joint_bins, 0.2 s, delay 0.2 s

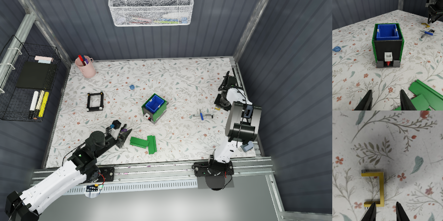R joints -14 101 63 -39 5 16, 343 -408 35, 20 -14 -97, -52 -86 2, 27. L joints -43 28 10 -3 0 0, 192 123 135, 68 -64 -35, -69 -72 -1, 37. Camera -146 -48 965, 46 -3 -89, -5 -100 0

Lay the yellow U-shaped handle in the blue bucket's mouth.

130 125 114 149 132 127 72 128 128 128 128 128 128 101
